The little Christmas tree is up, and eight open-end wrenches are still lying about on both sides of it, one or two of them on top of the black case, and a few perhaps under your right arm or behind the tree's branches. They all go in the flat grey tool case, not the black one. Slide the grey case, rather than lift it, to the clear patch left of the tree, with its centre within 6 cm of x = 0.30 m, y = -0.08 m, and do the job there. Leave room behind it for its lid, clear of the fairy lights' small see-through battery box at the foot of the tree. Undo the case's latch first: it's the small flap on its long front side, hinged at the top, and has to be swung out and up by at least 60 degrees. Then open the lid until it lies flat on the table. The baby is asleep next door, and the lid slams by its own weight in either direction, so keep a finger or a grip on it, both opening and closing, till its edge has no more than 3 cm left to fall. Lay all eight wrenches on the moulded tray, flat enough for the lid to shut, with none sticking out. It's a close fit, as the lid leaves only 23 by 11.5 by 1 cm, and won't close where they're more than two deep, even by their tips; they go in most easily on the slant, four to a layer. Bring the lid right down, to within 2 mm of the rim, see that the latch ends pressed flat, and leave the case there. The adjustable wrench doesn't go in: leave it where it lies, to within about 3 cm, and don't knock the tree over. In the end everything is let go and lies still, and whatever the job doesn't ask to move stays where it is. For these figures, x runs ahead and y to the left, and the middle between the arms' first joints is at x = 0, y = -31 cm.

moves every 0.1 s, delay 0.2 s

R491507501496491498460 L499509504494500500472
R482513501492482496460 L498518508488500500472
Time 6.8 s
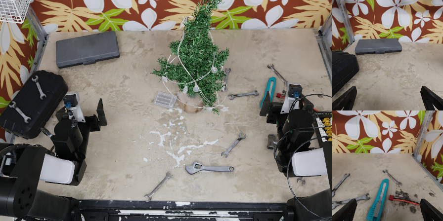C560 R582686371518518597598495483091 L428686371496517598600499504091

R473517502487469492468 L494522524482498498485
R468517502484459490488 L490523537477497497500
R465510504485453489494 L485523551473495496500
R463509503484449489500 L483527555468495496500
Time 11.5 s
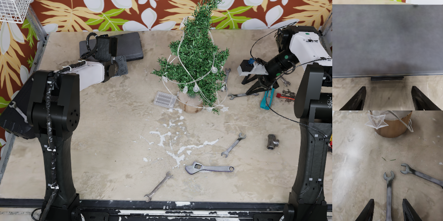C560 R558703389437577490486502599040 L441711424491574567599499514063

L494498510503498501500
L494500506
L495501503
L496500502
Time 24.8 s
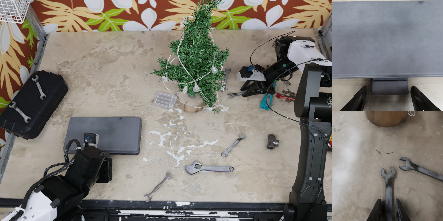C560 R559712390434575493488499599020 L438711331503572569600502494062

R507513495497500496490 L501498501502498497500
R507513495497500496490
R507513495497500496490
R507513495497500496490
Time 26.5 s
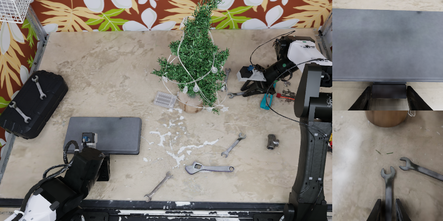C560 R559712390434575493488499599020 L438709332504571570600499496049

R507513496497500496490 L501461491480505502500
R507513495497500496490 L502449503478505502500
R507513495497500496490 L503449511478506501500
R507512494496500497490 L502455519477505501500
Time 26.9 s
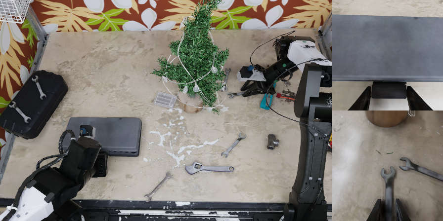C560 R559712390434575493488499599020 L438697333503579561600499496049

R506512492495500497490 L502459524477505501500
R502493492495500499490 L502464530478505501500
R498475491495500501490 L501468534478505501500
R499455492495501501490 L500476536478505500500
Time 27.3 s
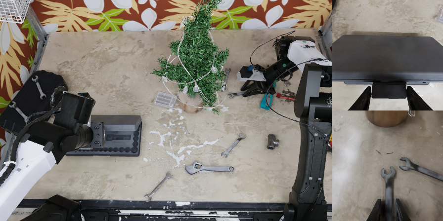C560 R559712390434575493488499599020 L439682345502590544600500497049

R499436496 L499481539477504500500
R502429501502505500490 L499489540477504500500
R504429500505509500490 L499494540476504500500
R511443479505520500490 L499503542477503499500
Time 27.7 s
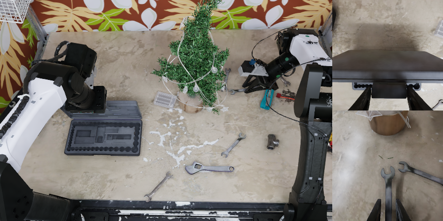C560 R559700391435575492489501599020 L441675365500597523600501497049

R519451463507530501490 L499510545478502499500
R520464443505536501490 L499522545485502498500
R519472445508539501490 L499532544491501498500
R498482447507534501490 L498541531494501498500
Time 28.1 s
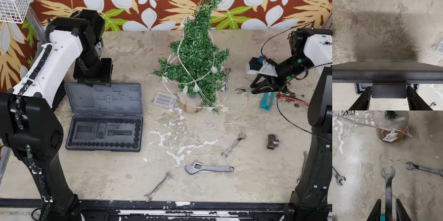C560 R564692374435576503511506599020 L442679384500599510600501496049

R481488448506529501490 L499546526496501498500
R460490457506521501490 L499547514495501498500
R447490463506515501490 L499549507494501498500
R438489475506512502490 L498548499492500498500
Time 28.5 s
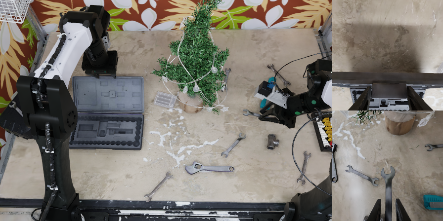C560 R557691347441578521540506591020 L442690396500599512600501495049

R435488482506511502490 L498545494491500498500
R430486492507513503490 L497540490490500498500
R427483498508515505490 L497535488489500498500
R424482506508518506490 L497528487489500498500
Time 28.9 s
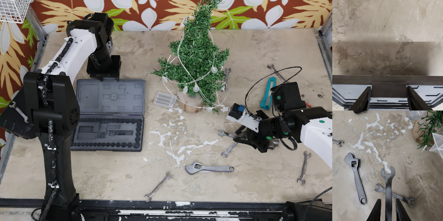C560 R536692336442579520540506592020 L443698398499599512600501495049

R422480513508520507490 L497522485490500498500
R420481521508523507490 L497517483490500499514
R417475529509524508490 L496514482489500499514
R415469536510525509490 L496503482489500499510
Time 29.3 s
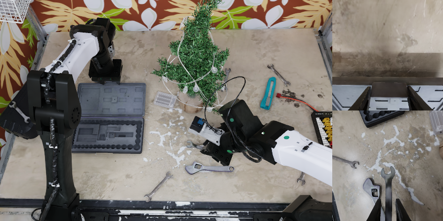C560 R513697330448583522545505589020 L443702397499600510600501495053

R416468539510525510490 L497494481489500498500
R418470539509526509490 L497480490493500498500
R421473537507526508490 L498470498497500498500
R422475535506525506490 L483469509508496499477
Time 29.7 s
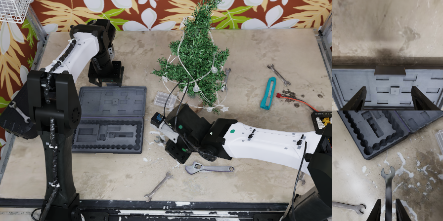C560 R483696339456583535562500578020 L442698396499600507600502495063

R425477532506524505490 L468475513517492499477
R430477529506522506490 L441478505526485501488
R434477526506519507490 L421468507536480502500
R449485521505514508490 L411461505539477504500
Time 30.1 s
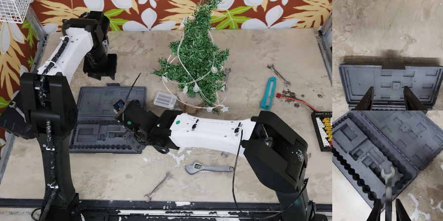C560 R460696348462581544575498567020 L436695396498599516600501501040

R461494516505510509490 L410459508538477505500
R480503510505507507490 L414465506530478506500
R486505507505504507490 L416471502523479506500
R488499505505503508490 L425475500517481505500
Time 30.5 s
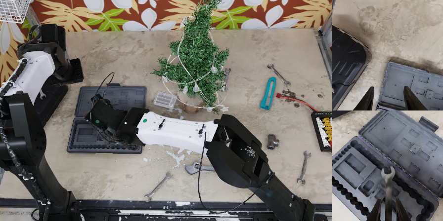C560 R448702352466581549581498559020 L403685393484587547595501530040

R488495504505502508490 L433478496514483504500
R489491504505502507490 L453493496506488501500
R489488504505502507490 L468507497501492498500
R490485504505502507490 L484515500497496497500
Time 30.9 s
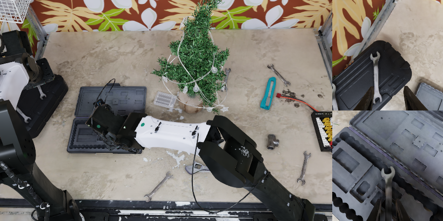C560 R448706352467581549581498559020 L384682392472581552588500547040

R490484503505502507490 L491520502496499496500
R490483503505502507490 L494515503497500497500
R490483503505502507490 L495506503
R489482503505502507490 L495500504
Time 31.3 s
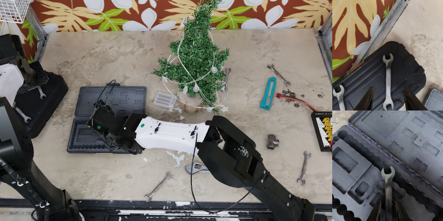C560 R448707352467580549581498558021 L382687391472583548587501549040

R490483503504502506490 L495500504
R493485503503501505490 L495500504
R495487503502501504490 L495499503
R497489503501500503490 L496500503
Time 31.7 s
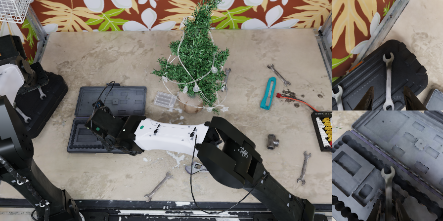C560 R446705353465578552582499557021 L381687391472583548587501549040

R498490502 L499501502
R499491501 L501502501
R499491501 L502502500
R499492501 L501501499
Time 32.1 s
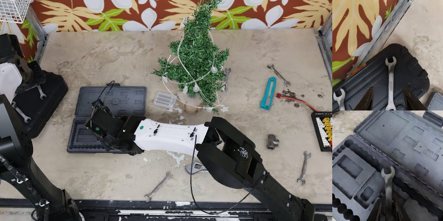C560 R446705353464577552582499557021 L380687392473583548587500550040

R499492501
R499492501
R499493501
R500496501
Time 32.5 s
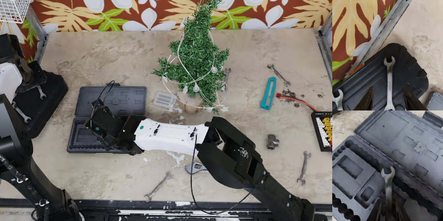C560 R446703353463577553582500557021 L380687392473583548587499549040

hold
hold
R501502499
R500502499
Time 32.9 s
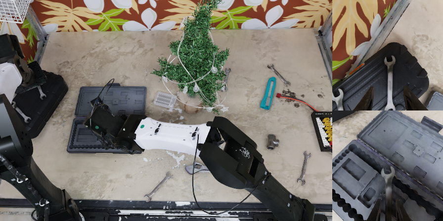C560 R445702353463576553582501557021 L380687392473584548587499549040

R500502499
hold
hold
R500503500 L500504504
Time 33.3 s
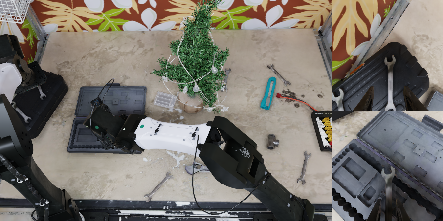C560 R446702353463577552582501557021 L380687392473584548587500549040

R499504500501500501490 L499509507502501501500
R500508499 L500517506
R501512498 L501521504503501501500
R503516497 L503526499
R505516497500500499490 L505528497
R503511498 L505525496501500500500
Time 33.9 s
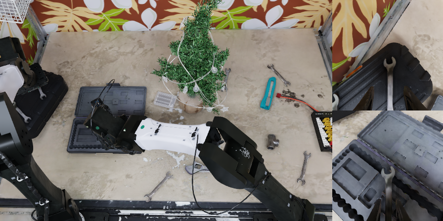C560 R446704353462576553582501557021 L380692392473583548587500549040

R502508498 L505522496500500500500
R502506498500500499516 L505518496
R503507498500500499516 L506518492497500499500
R503507498500500499514 L507518491496500498460
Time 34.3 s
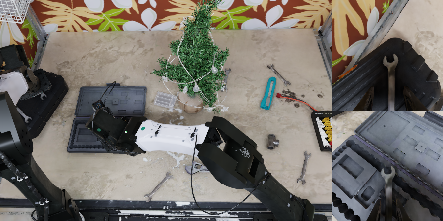C560 R446705353462576553582501557028 L380695393473581552587498549040

R503507498 L507518490495500498460
R504507498500500498500 L507518489495500498479
R504505498 L507518489495500498479
R505495497499500497500 L507517489494500498479
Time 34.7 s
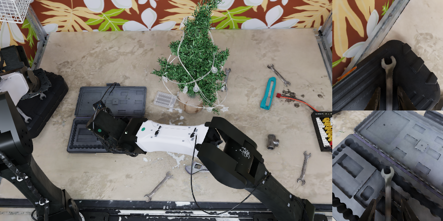C560 R446706352463577552582501557035 L380695393473581552587498548022

R506487497499500496500 L507517489494500498490
R505469498499501497500 L507517489494500498490
R502452500500502500500 L506517489494500498490
R514447497501507503500 L505517488494500498490
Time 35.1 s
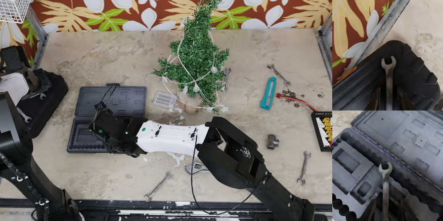C560 R448704352465578551582499557036 L380695393473581553587498548022

R529452492501511504500 L505517488494500498490
R554472482500516502500 L506517489494500498490
R570491475498519499500 L506517489494500498490
R580506471497521497500 L506517488494500498490
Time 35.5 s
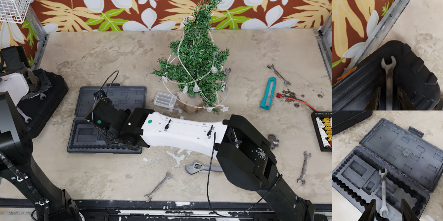C560 R458687348466576556587503550036 L380695393473580553587498548022

R581508472498522498500 L505517488494500498490
R583508473498522498500 L505517488494500498490
R584506473498523498500 L506517488494500498490
R586506475498525498500 L506517489494500498490
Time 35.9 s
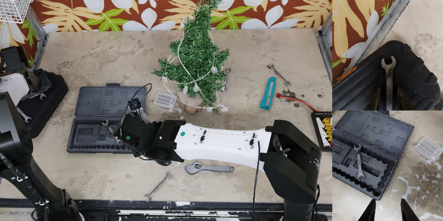C560 R484688337478578558594502533036 L380695393473580553587498548022

R589508476498528497500 L506517489494500498490
R592510481497532496500 L505517488493500498490
R594511485497536495500 L505517488493500498490
R589511496496542495500 L505517488493500498490
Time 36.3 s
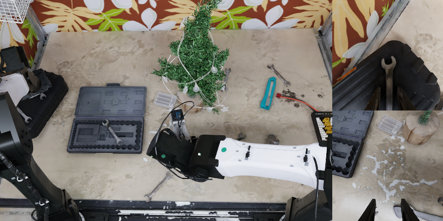C560 R509688328491580559600505508036 L380695393472580553587498548022

R586512506496546495500 L506517488493500498490
R573510520496549495500 L506517488494500498490
R562509527496549495500 L505517488493500498490
R546513530497543496500 L505517488493500498490
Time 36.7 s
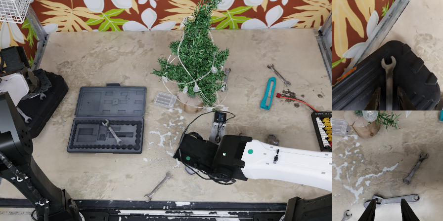C560 R531690331515583554593507464036 L380695393472580553587498548022

R534517531498538498500 L505517488493500498490
R524527521498526497500 L505517488493500498490
R516535513498517497500 L505517488493500498490
R511533504497509496500 L506517489493500498490
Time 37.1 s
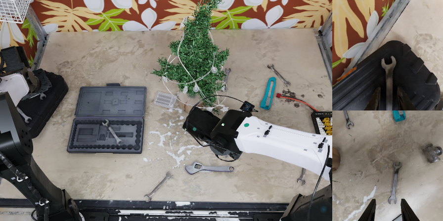C560 R541695340532584544575506434036 L380695393472580553587498548022

R511530496496505494500 L506517489493500498490
R511521494496503493500 L505517488493500498490
R509514495496502494500 L505517488493500498490
R509510495496502494500 L505517488493500498490
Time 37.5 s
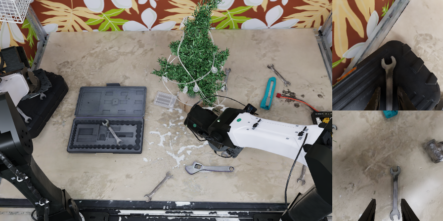C560 R541702342534584542571506429036 L380695393472580553587498548022

R510509494496501494500 L505517488493500498490
R511509494495501493500 L505517488493500498490
R511509494495501493500 L505517488493500498490
R510508494496501494500 L506517488493500498490
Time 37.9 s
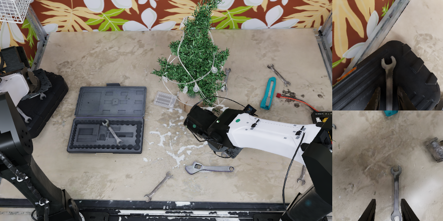C560 R541702342534584542570507429036 L380695393472580553587498548022

R508504495497501495500 L505517488493500498490
R506501497498501497500 L505517488493500498490
R504500498 L505517488493500498490
R502499500 L506517489493500498490
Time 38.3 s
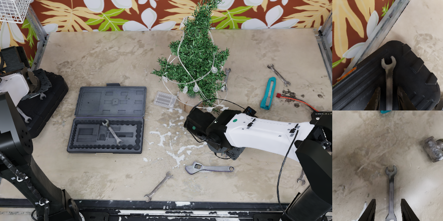C560 R543705340538584538570501428036 L380695393472580553587498548022

L505517488493500498490
R499499502 L505517488493500498490
R499499502 L505517488493500498490
R499499502 L505517488493500498490
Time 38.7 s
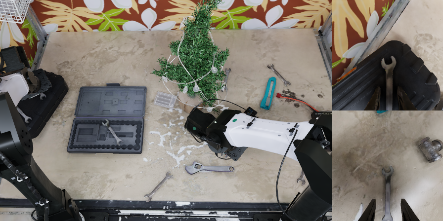C560 R544704340539584538570500428036 L380695393472580553587498548022

R499499502 L505517488493500498490
R499499502 L505517488493500498490
R499499502 L506517489493500498490
R499499502 L506517488493500498490
R498499501 L505517488493500498490
R498499501 L505517488493500498490
R498499501 L505517488493500498490
R498499501 L506517488493500498490
R498499501 L505517488493500498490
L505517488493500498490
L505517488493500498490
L505517488493500498490
R499505503501501501500 L504498490494500498490
R498510505502502502500 L503480492496500498490
R499516504502502502500 L503460492497498499490
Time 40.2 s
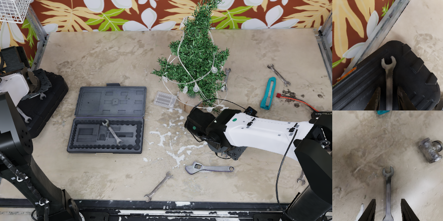C560 R544704340539584538569500428036 L380695393473580553587498548022

R500521502502502501500 L502442494501497501490
R502524498 L506439487507492505490
R502525495 L509443476513486508490
R502521494499501499500 L522464454514481509490
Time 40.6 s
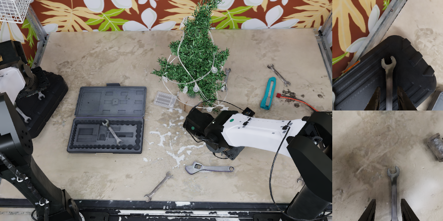C560 R543709342539584539568502427036 L381688390473584547587500550022

R503518494 L530484440513478509490
R503517492 L534497434512476509490
R503517490496500500500 L533498435513475509490
R503517489495501500464 L538498442514478508490
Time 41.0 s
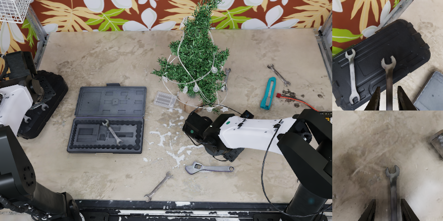C560 R543711343541581541568503427036 L394688366459580545577504563022

R503517489494501501464 L544501445512481506490
R501517489494501502486 L557501464507490501490
R499516490495500503500 L565502479502498497490
R499516490495500503500 L564499499501504494490
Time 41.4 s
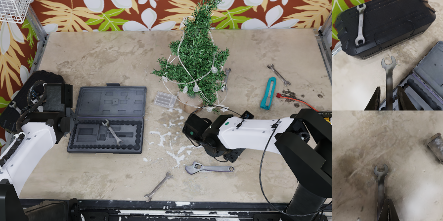C560 R544711342543580541568501427000 L411691351454576546573504568022

R499516490494500503500 L562494513501507493490
R499516490494501503500 L543502519505504494490
R499516489494500503500 L529514518506502494490
R499516489494500503500 L514522509505500496490
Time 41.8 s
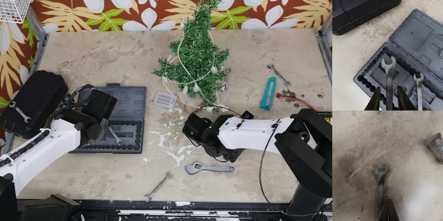C560 R544711343543580541568501427000 L432695352463580547581503559022

R499516490494500504500 L507523506505499497490
R499516489494501503500 L505516504504499498490
R499516489494500503500 L504511503504499498490
R499516489494500503500 L504503505505499498490
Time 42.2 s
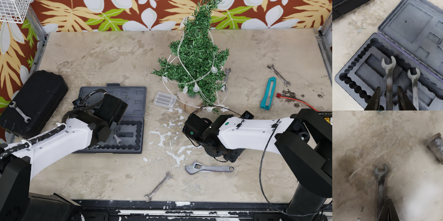C560 R544711343543580541568501427000 L433704351463581545581505559022

R499516490494500504500 L504499505505500498490
R499516489494500503500 L505496505505500498490
R499516489494500503500 L504495505504500498490
R499516489494500503500 L504495504504500499490
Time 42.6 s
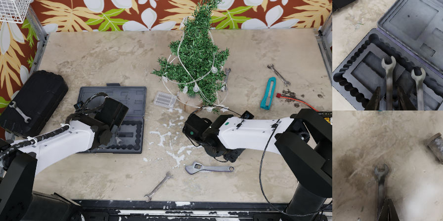C560 R544711343543580541568501427000 L433706351463581546581504559022

R499516489494500503500 L504495504503500499490
R499516489494500503500 L503495503503499499490
R499516489494500503500 L501496503
R499516489494500503500 L501496503
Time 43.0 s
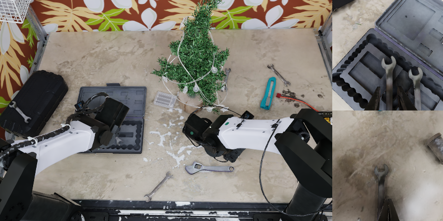C560 R544711343543580541568501427000 L434706351464581547581502559022

R499516489494500503500 L500496502
R499516489494500503500 L500496502
R499516489494500503500 L500496502
R499516489494500503500 L500496502
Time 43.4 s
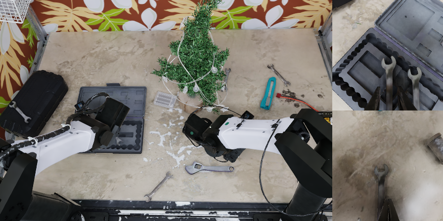C560 R544711343543580541568501427000 L434705352464581547580501559022

R499516489494500503500 L500496502
R499516489494500503500 L499496502
R499516489494500503500 L499497502
R499516489494500503500 L499498501
R499516489494500503500
R499516489494500503500
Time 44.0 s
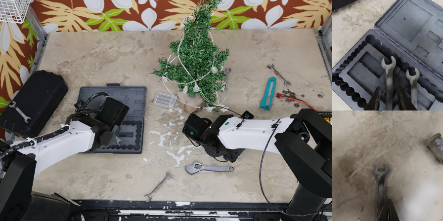C560 R544711343543580541568501427000 L434705352464580548580500560022

R499516489494500503500
R501500495498499499540 L500502502500501500490
R503484501501497495540 L500504504501502500490
R499482506502494495540 L500507505
R496482510503492495517 L499509504500503500490
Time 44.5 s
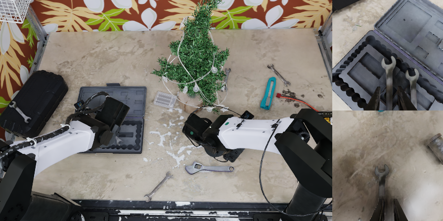C560 R544711343544580542568501427039 L434704353464580548580500560022

R496488507502493497509 L498510501498502501490
R498492502501496499500 L497512497496502502490
R497497501501497501500 L496512495496501502515
R496501501502498502500 L496511495496501501515
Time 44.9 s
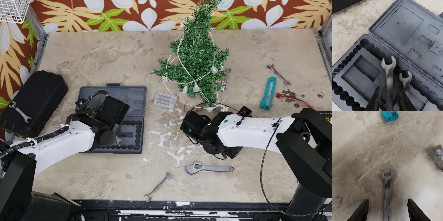C560 R544708345545577545571500430055 L435704354466579551582498558022

R495506500502498502500 L496510495496501501513
R496512498 L496510495496501501500
R498517495 L496510494496500501500
R500522493 L497509493496500501500
